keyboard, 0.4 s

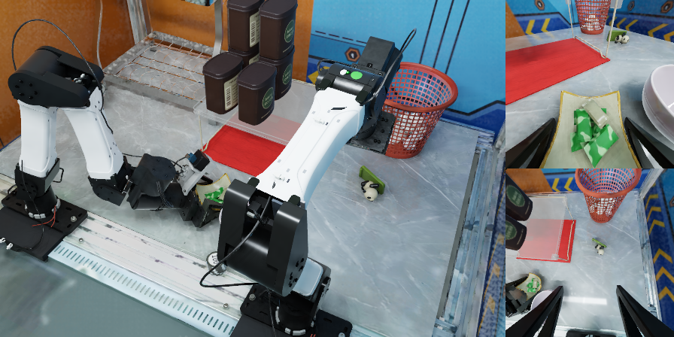R 193 550 675, 21 79 57, 91 4 -40, 72. L -84 783 749, 82 42 40, 44 0 -90, 94. Camera 807, 0 68 73, 100 0 0

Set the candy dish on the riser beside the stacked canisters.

-
